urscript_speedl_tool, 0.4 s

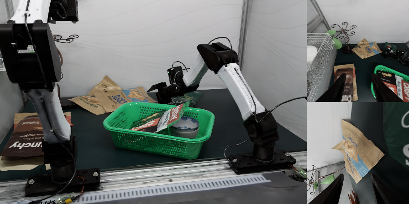R -7 459 1267, -71 43 56, 33 90 -27, 58. L -289 66 914, -10 52 85, 99 0 13, 56. Camera 507, 0 36 93, 100 0 0

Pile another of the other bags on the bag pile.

speedl(in_tool([0.000, 0.021, 0.011, 0.00, 0.00, 0.00]), a=5) # right
rq_move(85) # right
speedl(in_tool([0.000, 0.000, 0.000, 0.00, 0.00, 0.00]), a=5) # left
rq_move(93) # left
